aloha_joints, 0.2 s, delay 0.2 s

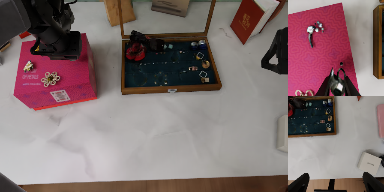R joints -13 77 98 -84 -5 -12, 275 -272 305, 44 0 -90, 0 -100 0, 92. L joints -3 105 90 -53 -2 -3, 433 221 144, 37 3 -93, 2 -100 -2, 25. Camera 56 -2 559, 49 1 -87, 1 -100 0
[-0.047, 1.837, 1.576, -0.922, -0.036, -0.061, 0.27, -0.221, 1.340, 1.706, -1.473, -0.093, -0.201, 1.00]

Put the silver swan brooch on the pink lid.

[-0.035, 1.872, 1.574, -0.922, 0.007, -0.028, 0.24, -0.221, 1.340, 1.706, -1.473, -0.093, -0.201, 1.00]
